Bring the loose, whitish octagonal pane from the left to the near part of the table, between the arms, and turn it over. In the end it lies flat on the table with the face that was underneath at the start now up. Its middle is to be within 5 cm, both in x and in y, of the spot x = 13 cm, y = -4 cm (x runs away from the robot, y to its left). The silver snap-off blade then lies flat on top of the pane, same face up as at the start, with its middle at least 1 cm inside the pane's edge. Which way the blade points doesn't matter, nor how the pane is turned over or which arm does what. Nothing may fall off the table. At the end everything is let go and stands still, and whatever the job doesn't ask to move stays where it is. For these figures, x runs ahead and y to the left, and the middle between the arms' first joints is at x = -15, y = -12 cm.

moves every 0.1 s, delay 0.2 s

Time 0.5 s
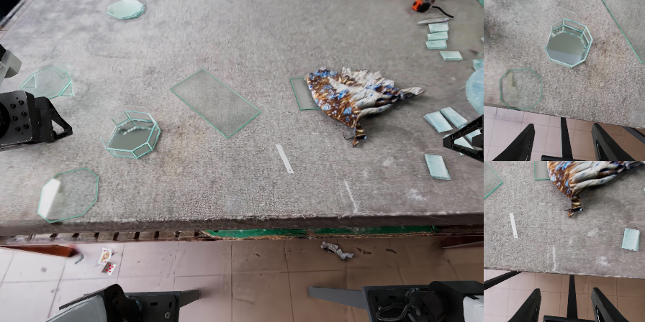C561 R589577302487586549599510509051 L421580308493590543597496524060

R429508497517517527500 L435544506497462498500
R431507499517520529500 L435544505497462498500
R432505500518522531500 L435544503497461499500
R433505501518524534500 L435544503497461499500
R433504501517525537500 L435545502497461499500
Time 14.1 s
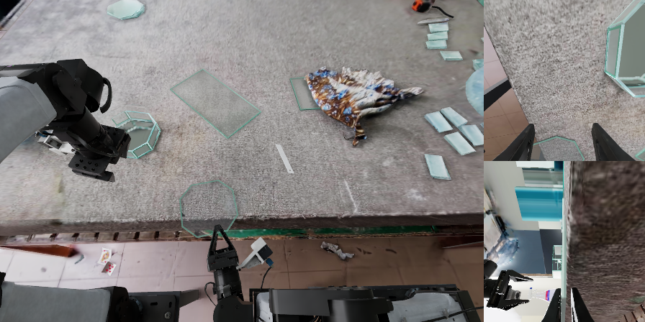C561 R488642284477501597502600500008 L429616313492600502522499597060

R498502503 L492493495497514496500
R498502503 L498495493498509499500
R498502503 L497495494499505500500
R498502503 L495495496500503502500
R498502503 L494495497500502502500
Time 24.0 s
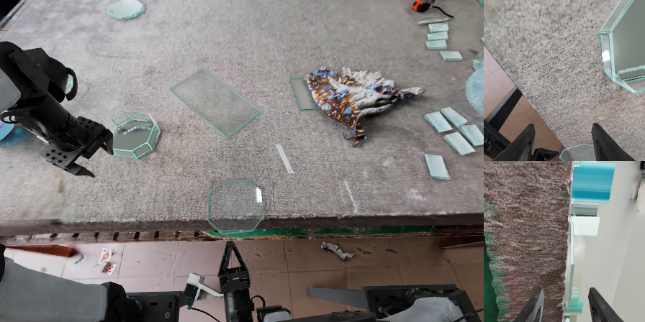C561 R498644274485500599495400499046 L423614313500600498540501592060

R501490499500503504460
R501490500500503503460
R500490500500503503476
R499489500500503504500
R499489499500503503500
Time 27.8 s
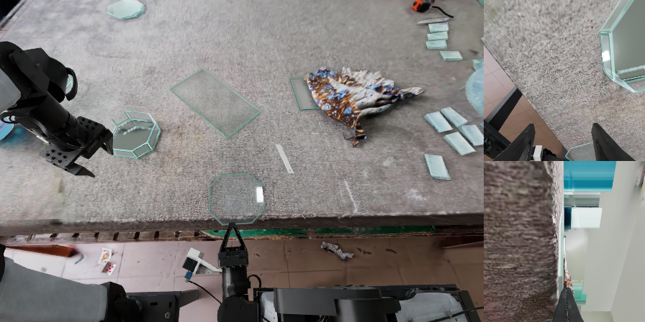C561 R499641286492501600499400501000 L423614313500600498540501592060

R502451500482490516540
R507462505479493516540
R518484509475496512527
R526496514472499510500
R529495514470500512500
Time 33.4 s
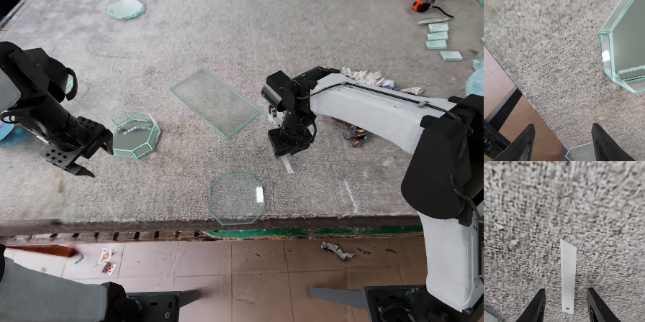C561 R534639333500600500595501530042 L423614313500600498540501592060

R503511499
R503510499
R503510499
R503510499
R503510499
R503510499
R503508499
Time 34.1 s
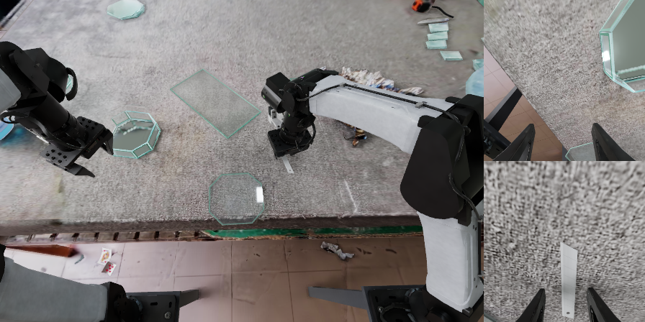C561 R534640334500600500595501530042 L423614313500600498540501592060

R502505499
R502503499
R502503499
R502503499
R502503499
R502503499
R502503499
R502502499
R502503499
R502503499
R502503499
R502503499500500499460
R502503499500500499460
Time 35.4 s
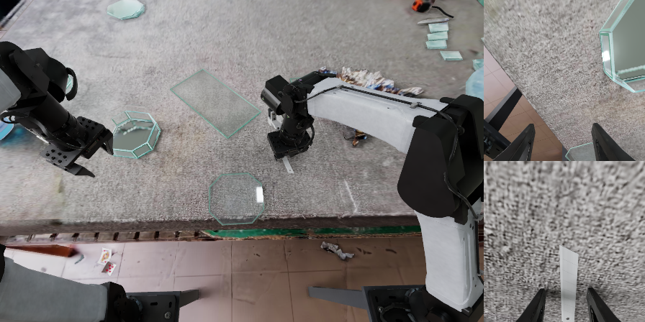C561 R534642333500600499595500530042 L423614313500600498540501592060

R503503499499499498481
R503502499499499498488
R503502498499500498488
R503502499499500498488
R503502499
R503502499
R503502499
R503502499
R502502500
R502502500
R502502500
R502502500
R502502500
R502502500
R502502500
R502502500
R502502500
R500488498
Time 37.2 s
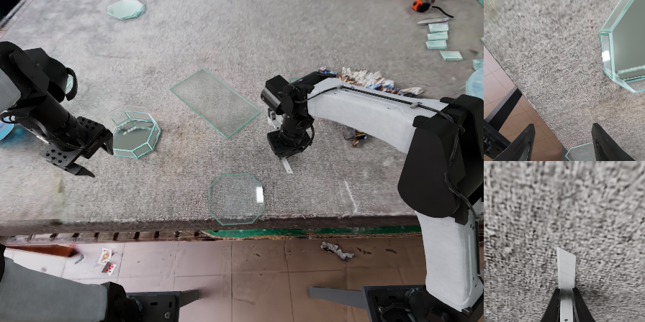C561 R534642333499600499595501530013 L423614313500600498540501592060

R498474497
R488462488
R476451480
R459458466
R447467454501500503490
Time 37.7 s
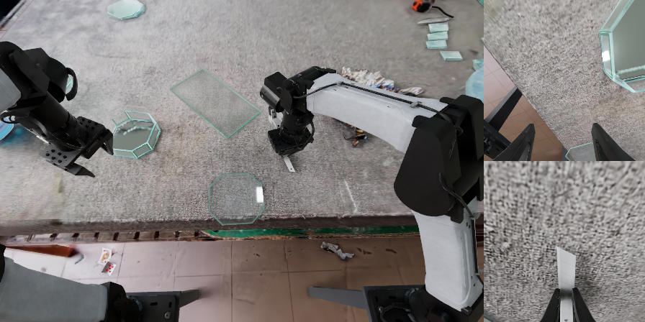C561 R534639333503600498595497530013 L423614313500600498540501592060

R443476448501501504490
R442477450501503505490
R446479458502504505490
R450482463502505505490
R461495468500505504490
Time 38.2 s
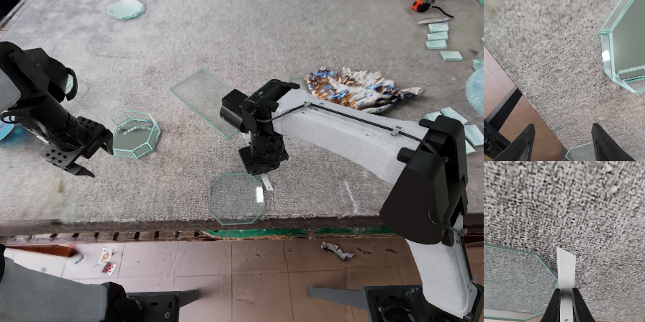C561 R515634316505600498594496534013 L423614313500600498540501592060

R469504472499505503490
R479509481499504503490
R482511488500504505490
R485508495501503506490
R488507497501502506490
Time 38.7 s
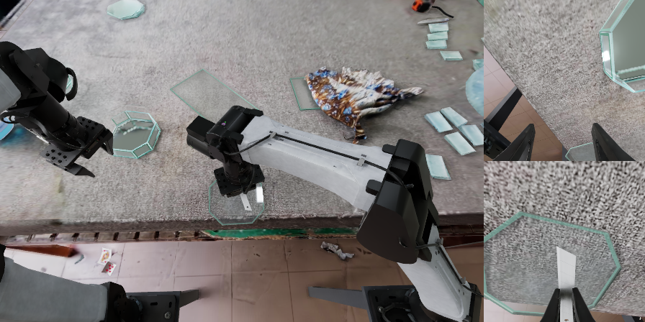C561 R503638305506600498594495532013 L423614313500600498540501592060

R487500498501501507490
R488496497501501506490
R489496496500501506490
R490496495500500505490
R490496495500500505490
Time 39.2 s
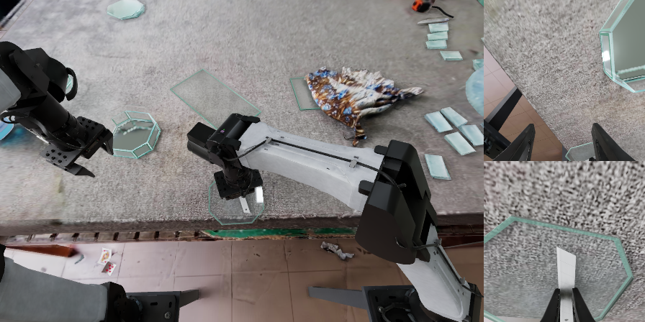C561 R503641304506600499595494530013 L423614313500600498540501592060

R490496496500500505490
R490496496500500505490
R490496496500500505490
R490496496500500505490
R490496495500500505490
R490496496500500505490
R490496496500500505490
R490496496500500505490
R490496496500500505526
R491496496500500504526
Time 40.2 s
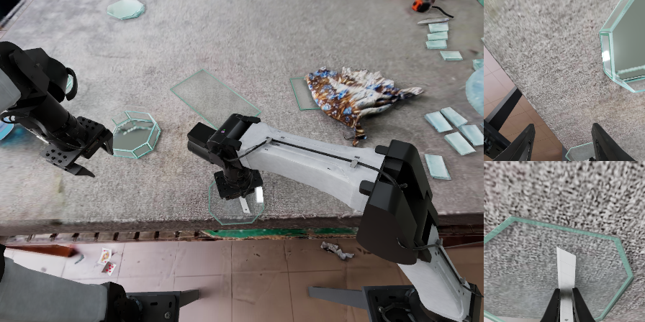C561 R503641304506600499595495530013 L423614313500600498540501592060

R491496496500500504520
R492497496499500504500
R492497496499499504500
R492497495499499504500
R493497495499499503500
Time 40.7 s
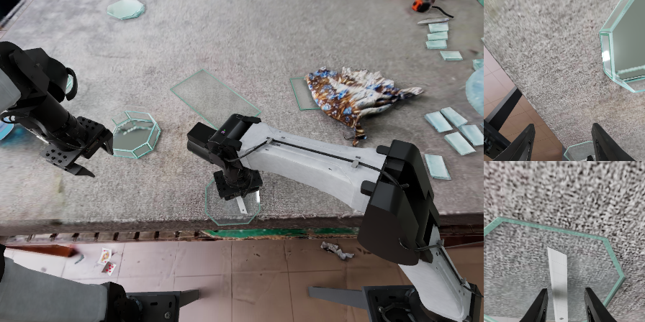C561 R502641305505600500595495529037 L423614313500600498540501592060

R492497496499499503500
R493497496499499503500
R493497496499499503500
R492497495499499503500
R492496495499499503500
R493497495499499503500
R492496496499499503500
R492497495499499503500
R492497496499499503500
R493497496499499503500
R493497495499499503500
R492497495499499503500
R493484495499499503500
R493471495499499503500
R497452496499499504500
R503438497499500503500
R522434497
R537432498
R552434499
R560434503
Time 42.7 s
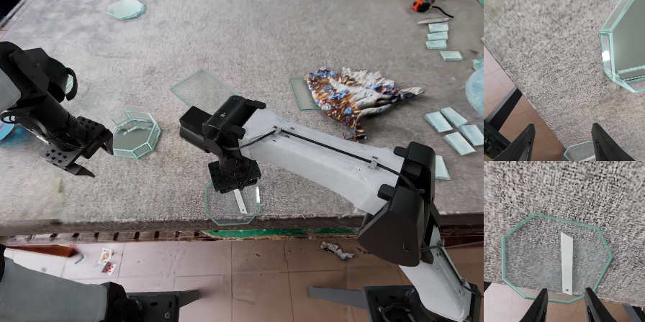C561 R501629305502600501595498530037 L423614313500600498540501592060

R553443501
R542453499500497503500
R524468496499496502500
R513478494499496502500
R507482494499497502500
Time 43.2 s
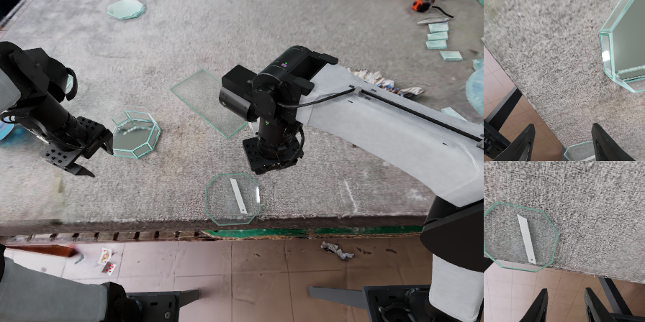C561 R519612308503600500596498528037 L423614313500600498540501592060

R505482495500498503500
R505482495500499503500
R505482495500499503500
R505482495500499503500
R505482495500499503500
R505482495500499503500
R505482495500499503500
R504483496
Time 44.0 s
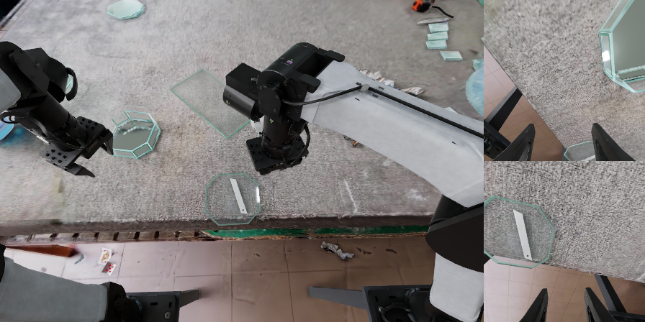C561 R521612308503600499595497530037 L423614313500600498540501592060

R503486497
R502493499
R500498500
R500498501
R500498501
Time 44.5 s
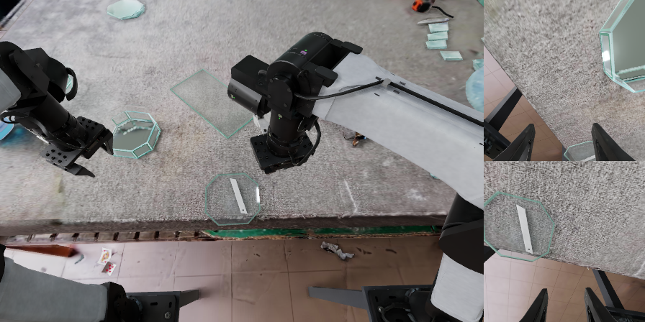C561 R522608306502600499595499531037 L423614313500600498540501592060

R500498501
R500498501
R500499501
R499499501
R499498501
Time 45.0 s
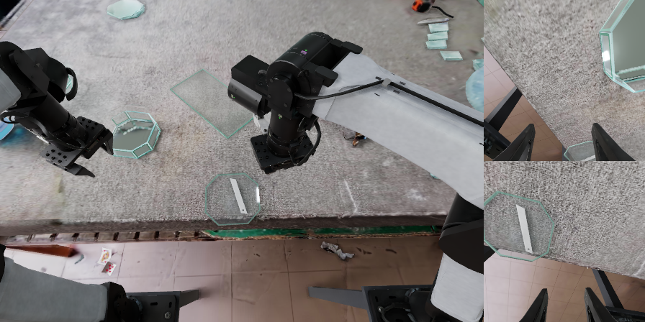C561 R522608306502600499595499531037 L423614313500600498540501592060

R499498501
R499499501
R499498501
R499498502
R499498502
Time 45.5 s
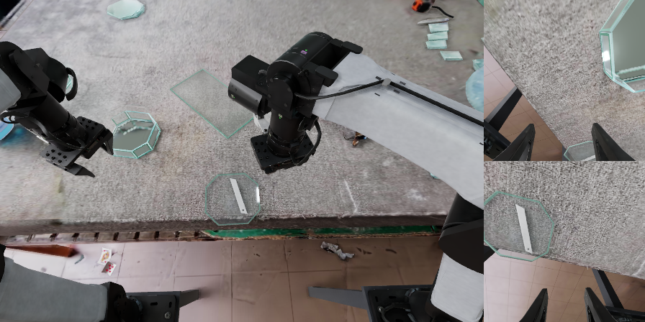C561 R522608306502600499595499531037 L423614313500600498540501592060

R499498501
R499498501
R499498502
R499498502
R499498502
R499498501
R499498501
done
